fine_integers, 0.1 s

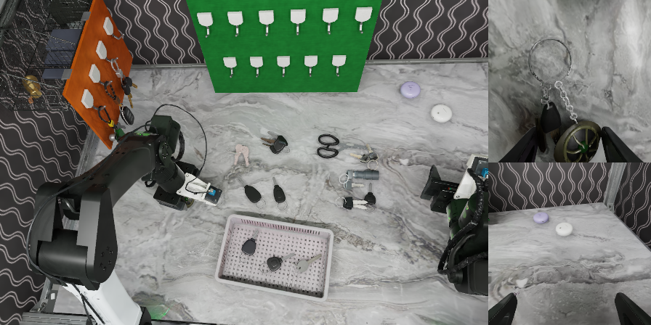R 364 -343 88, 93 -16 -33, -18 -98 -4, 90. L 326 252 29, 0 -14 -99, -95 31 -4, 58. Camera -3 -1 868, 44 13 -89, 7 -99 -11
36387,-34262,8764,24900,-2653,17678,9020,32632,25227,2924,17945,-24717,1717,5802

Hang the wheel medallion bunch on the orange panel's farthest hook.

36394,-34265,8789,24890,-2654,17688,9020,33543,25146,6788,18320,-25458,2953,5410
